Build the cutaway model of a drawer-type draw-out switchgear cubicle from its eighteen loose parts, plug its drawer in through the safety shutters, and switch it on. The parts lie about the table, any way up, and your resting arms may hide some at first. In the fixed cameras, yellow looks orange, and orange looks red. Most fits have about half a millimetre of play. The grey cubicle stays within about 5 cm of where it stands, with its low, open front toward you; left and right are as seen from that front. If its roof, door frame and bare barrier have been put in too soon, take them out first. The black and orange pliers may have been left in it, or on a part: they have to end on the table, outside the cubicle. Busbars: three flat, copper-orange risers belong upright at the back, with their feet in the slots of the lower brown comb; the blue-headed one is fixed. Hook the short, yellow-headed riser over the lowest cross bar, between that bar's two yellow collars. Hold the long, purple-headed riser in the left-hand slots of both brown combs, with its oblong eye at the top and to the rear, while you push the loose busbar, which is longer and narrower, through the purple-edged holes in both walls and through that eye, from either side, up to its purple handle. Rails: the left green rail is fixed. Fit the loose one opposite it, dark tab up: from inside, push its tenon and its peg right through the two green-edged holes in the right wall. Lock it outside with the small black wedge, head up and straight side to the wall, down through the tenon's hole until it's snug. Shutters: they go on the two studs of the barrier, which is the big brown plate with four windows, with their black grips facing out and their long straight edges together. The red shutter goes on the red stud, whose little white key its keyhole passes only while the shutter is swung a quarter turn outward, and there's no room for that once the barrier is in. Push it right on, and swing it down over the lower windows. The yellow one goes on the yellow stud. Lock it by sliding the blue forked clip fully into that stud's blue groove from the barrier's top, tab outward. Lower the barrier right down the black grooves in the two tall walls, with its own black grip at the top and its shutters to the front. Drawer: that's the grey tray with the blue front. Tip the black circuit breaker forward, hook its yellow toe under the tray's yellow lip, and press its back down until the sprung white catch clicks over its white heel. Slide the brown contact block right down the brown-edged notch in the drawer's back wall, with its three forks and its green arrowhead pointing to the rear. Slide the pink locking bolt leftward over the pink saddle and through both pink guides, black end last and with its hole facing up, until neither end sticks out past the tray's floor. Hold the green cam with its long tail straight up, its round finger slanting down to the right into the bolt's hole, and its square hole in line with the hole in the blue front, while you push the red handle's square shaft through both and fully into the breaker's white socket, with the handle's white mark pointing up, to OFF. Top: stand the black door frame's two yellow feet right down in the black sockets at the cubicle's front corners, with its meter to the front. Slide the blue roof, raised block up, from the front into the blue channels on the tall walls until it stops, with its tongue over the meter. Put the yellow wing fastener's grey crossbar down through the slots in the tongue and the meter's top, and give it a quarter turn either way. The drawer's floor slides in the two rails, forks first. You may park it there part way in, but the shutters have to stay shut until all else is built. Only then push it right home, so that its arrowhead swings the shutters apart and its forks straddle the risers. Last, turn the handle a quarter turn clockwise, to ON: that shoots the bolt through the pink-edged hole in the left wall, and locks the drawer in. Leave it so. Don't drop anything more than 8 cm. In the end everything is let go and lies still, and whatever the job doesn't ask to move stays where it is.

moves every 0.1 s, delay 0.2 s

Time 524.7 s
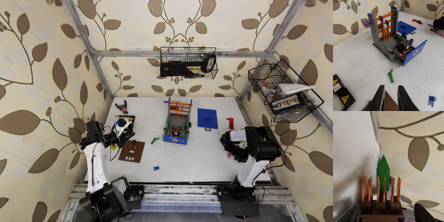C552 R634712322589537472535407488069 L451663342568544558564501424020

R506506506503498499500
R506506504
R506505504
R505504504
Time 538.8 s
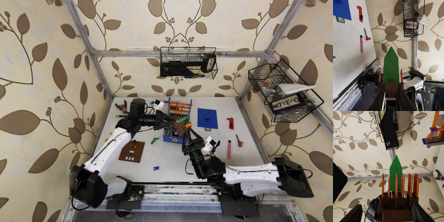C552 R525645329468486594478597507064 L505646345596526508527404489016

R512515494498505495500 L500498499
R510515494498505495500
R510515495498505494500
R510515495498505494500 L500498501
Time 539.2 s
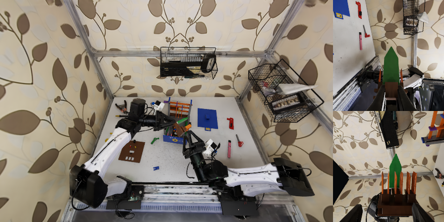C552 R525645326467485593477597507064 L505646344596526507526404489016

R510516496498505494500 L500498501
R510516499498505494500 L500498501
R510516502498505494500
R509515503498505494500
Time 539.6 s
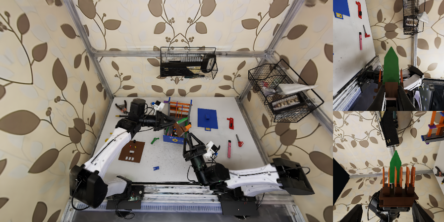C552 R525646324466485593476597507064 L505646344596526507526404489016

R509515503498505493500 L500498501
R509515503498505493500
R508515503497505493500
R507513503498505494500
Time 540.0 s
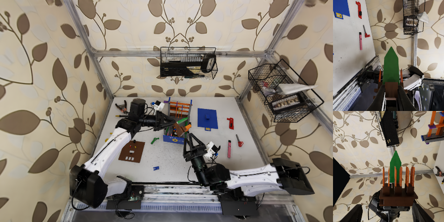C552 R526646324467485593477597507064 L505646344596526507526404489016

R504509503498504496500
R502507502499502497500
R500504501
R499503501
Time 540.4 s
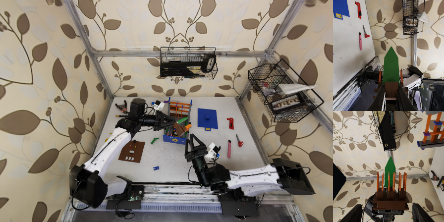C552 R528649325470488595481598507064 L505645344596525507526404489016

hold
hold
hold
R500500501501500495500 L503501508503496503490
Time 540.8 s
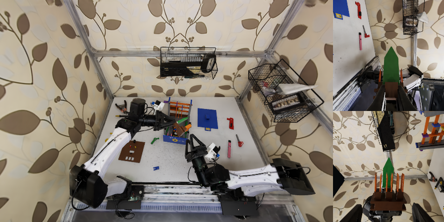C552 R528649325470488595482598506064 L505645344596525507526404489016

R501500501502500490500 L506502515506493506490
R503500501504500483500 L510509526509490511490
R505499501505500478500 L513518533511487515490
R505499501506500474500 L513531537511485518490
R504501501507499472500 L510538538511483520490
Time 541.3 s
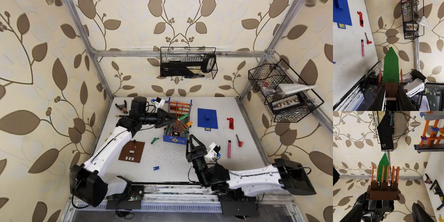C552 R529650325470490595494599508064 L508643349594530516533407481016

R504504501507499471500 L507538537512483521490
R504505502507499470500 L505536538514483521490
R504506501507498470500 L503534536515484521490
R504506501507498470500 L502532535516485521490
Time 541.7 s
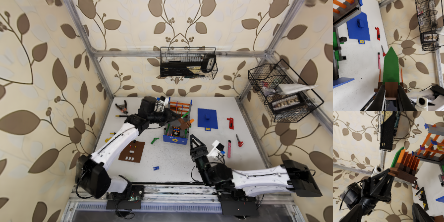C552 R531650325468493594520597514064 L512653358584544532552418478016

R505507500506498470500 L501528534517485521490
R505508501506498470500 L500524533518486521490
R505509501506498470500 L499521532518486521490
R506510502506498470500 L498518531519486521490
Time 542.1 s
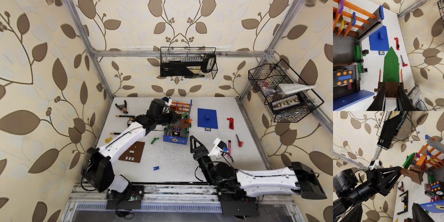C552 R534651325466497594546587519064 L514662364568556547571434475016

R505511506506498469500 L497517528518486522490
R506510510506498470500 L495516526518487522490
R506511516506497470500 L494514524518487522490
R505510519505496471500 L493512523517487522490
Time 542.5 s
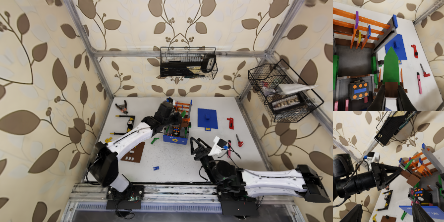C552 R536653327466502594569569523064 L515668369551560561585454474016

R505511521504496471500 L493511520516488520490
R505510520503495471500 L493509517514489518490
R506509519501494472500 L492507515513490515490
R508506518501493474500 L493507512511491513490
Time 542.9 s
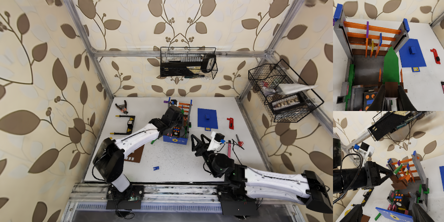C552 R540659335468511594587544524064 L515672373534560573594476476016

R511503517500492475500 L493508510509492511490
R513503516499491476500 L494510508508493510490
R515504514498490477500 L494512507506493509490
R516506513497490477500 L494514505505494508490
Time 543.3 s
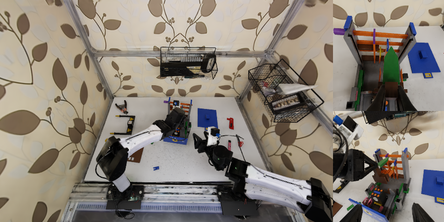C552 R545665342470523593595517526064 L515672374524556579597487479016

R518508509495489477500 L494516504504494508490
R520509507494488477500 L494517503504495508490
R524509502492486479500 L494520502504495509490
R526510498491485480500 L493522501503495509490
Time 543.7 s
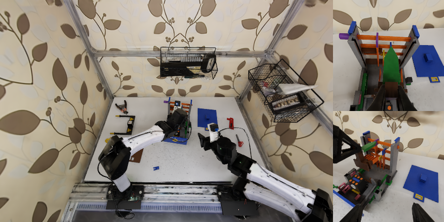C552 R554672347474539588595495530064 L515672375520553582598493481016

R527510491490483483500 L493523501503495508490
R525510485489481485500 L493523501502495507490
R515505485491483490500 L493520501502495506490
R512502478491481494500 L494520500501496505490
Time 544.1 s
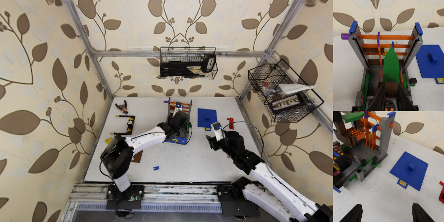C552 R567679347477556580590481539064 L515675375516552584599498483016

R512500472491480498500 L494520500501497504490
R516497471492482500500 L494521500501497504490
R508490464495481505500 L495522500500497504490
R500484458497479510500 L495522500500497504490
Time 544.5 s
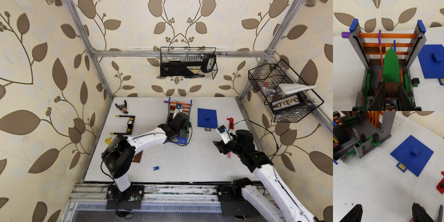C552 R577684341473568568584482551064 L515677376514551585599499484016

R496481461500481512500 L495521499500497504490
R490469477504480516500 L494519499500497504490
R485458493508479518500 L494517499500497504490
R487456508510481518500 L494515499500497503490
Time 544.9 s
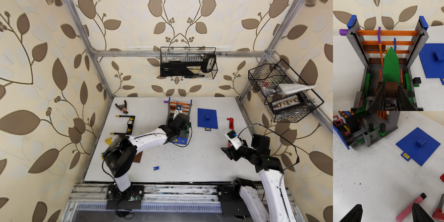C552 R581681331462568562580491559064 L515679376514551585599500484016

R490460515512484515500 L494515499500497504490
R491466516512487512500 L494515498500497504490
R494469514511490510500 L494515498500497504490
R496470513510492508500 L495514498499498503490
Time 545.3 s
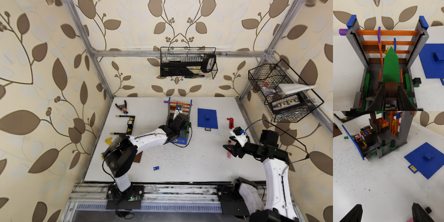C552 R580673334444559559572499569064 L515679376513550585599500485016

R498473512510494506500 L496508500
R498477510508495505500 L498502501
R499479509508496505500 L499498501
R500478510508497505500
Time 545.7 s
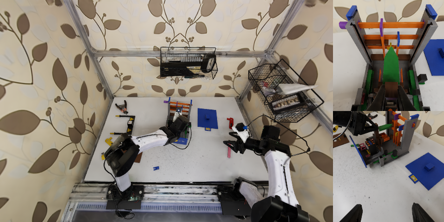C552 R581670337438553557568501573064 L514683375511552585599503486016

R501479510508497505500
R501480510508497505500
R501481508507498504500
R500483506507498503500
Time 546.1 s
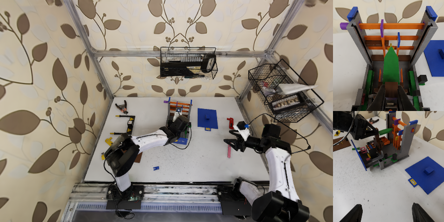C552 R581668340435550557567502574064 L514683375511551585599503486016

R499483505506498502500
R499484504506498502500
R499485504505499502500
R499486503505499502500
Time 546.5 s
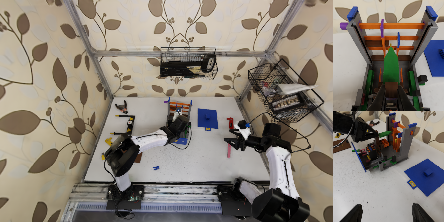C552 R581667340435549558567501574064 L514683375511551585599503486016

R499488503504499502500
R499492502503499501500
R500496501
hold
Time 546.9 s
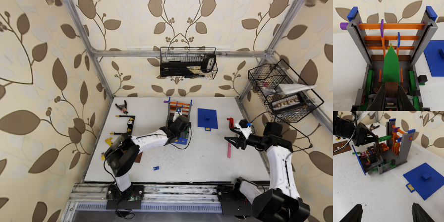C552 R581664341433546559566499575064 L514683375511551585599503486016

hold
hold
hold
L500501499
